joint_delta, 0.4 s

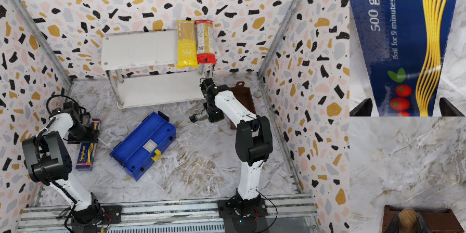R joints 15 115 94 -63 11 -89, 402 -229 87, 16 -16 -97, 96 25 12, 20. L joints 14 106 71 -52 0 15, 330 385 34, 5 0 -100, -2 -100 0, 85. Camera -121 -12 949, 53 -3 -85, -5 -100 0

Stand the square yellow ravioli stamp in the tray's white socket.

R537342393578340659480 L500500500500500500501
